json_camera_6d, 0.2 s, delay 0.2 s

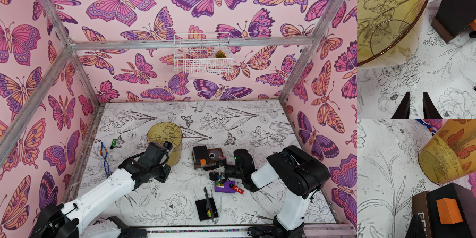R 129 232 899, -86 5 51, -4 -100 1, 0. L -62 209 819, 28 19 94, 86 37 -34, 18. Camera 887, -2 -64 -77
{"right": {"position": [0.129, 0.232, 0.899], "rotation": [-0.507, 0.011, -0.862, -0.045, -0.999, 0.014], "gripper": 0.000}, "left": {"position": [-0.062, 0.209, 0.819], "rotation": [0.415, -0.908, 0.060, 0.865, 0.373, -0.337], "gripper": 0.018}}

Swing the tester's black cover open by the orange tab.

{"right": {"position": [0.120, 0.182, 0.878], "rotation": [-0.493, 0.033, -0.869, -0.033, -0.999, -0.019], "gripper": 0.000}, "left": {"position": [-0.062, 0.209, 0.819], "rotation": [0.415, -0.908, 0.061, 0.865, 0.373, -0.337], "gripper": 0.018}}
